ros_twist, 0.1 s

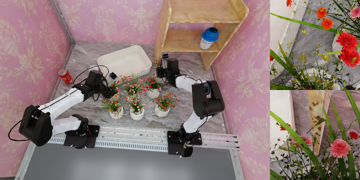R 433 -165 109, 76 25 -60, 31 -95 0, 67. L 249 145 110, 48 -50 -72, -71 -70 2, 67. Camera -193 -15 902, 49 2 -87, 7 -100 1

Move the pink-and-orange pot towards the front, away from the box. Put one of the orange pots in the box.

right_twist: {linear: {x: -0.002, y: -0.003, z: 0.001}, angular: {x: 0.00, y: 0.00, z: 0.00}}
right_gripper: {position: 0.067}
left_twist: {linear: {x: 0.000, y: 0.000, z: 0.000}, angular: {x: 0.00, y: 0.00, z: 0.00}}
left_gripper: {position: 0.067}
